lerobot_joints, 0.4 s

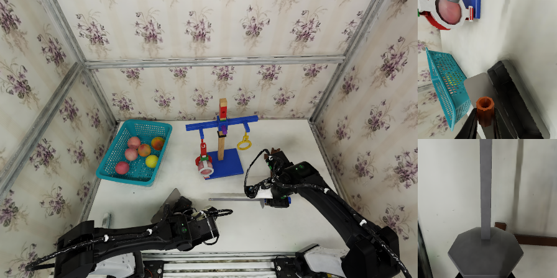R joints 20 76 61 -68 -8 -67, 213 -196 134, 8 17 -98, 100 -3 7, 20. L joints -72 76 45 -50 -49 7, 187 125 118, 75 13 -65, -62 -19 -76, 18. Camera -113 27 923, 63 0 -78, -2 -100 -1
{"right_j1.pos": 20.4, "right_j2.pos": 76.2, "right_j3.pos": 61.3, "right_j4.pos": -68.2, "right_j5.pos": -8.3, "right_j6.pos": -66.5, "right_grip.pos": 21, "left_j1.pos": -72.5, "left_j2.pos": 75.5, "left_j3.pos": 45.3, "left_j4.pos": -50.0, "left_j5.pos": -48.7, "left_j6.pos": 7.0, "left_grip.pos": 20}

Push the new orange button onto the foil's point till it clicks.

{"right_j1.pos": 20.5, "right_j2.pos": 76.6, "right_j3.pos": 61.0, "right_j4.pos": -71.0, "right_j5.pos": -9.3, "right_j6.pos": -67.5, "right_grip.pos": 9, "left_j1.pos": -78.2, "left_j2.pos": 79.2, "left_j3.pos": 46.2, "left_j4.pos": -35.4, "left_j5.pos": -57.8, "left_j6.pos": 23.6, "left_grip.pos": 5}
